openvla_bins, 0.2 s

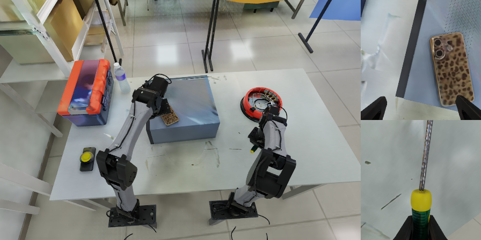R 380 121 924, 14 46 87, 74 53 -41, 20. L -123 -35 865, -12 14 98, 94 -30 16, 92. Camera 956, -1 -54 -84

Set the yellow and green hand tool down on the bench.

136 139 142 129 129 131 40 142 120 139 129 123 121 255
